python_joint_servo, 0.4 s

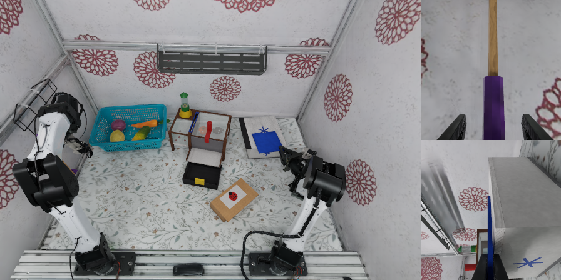R joints -28 123 42 77 -50 87, 452 -394 101, 92 39 -3, -3 -1 -100, 5. L joints 18 112 109 -72 -50 110, 356 553 238, -6 78 -63, -100 -7 0, 56. Camera -147 -51 881, 64 -1 -77, 0 -100 2
right.servo_j([-0.481, 2.146, 0.730, 1.339, -0.873, 1.526])
right.gripper.move(0.005)
left.servo_j([0.311, 1.957, 1.898, -1.252, -0.870, 1.920])
left.gripper.move(0.056)

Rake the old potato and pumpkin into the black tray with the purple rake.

right.servo_j([-0.478, 1.975, 0.740, 1.169, -0.878, 1.524])
right.gripper.move(0.000)
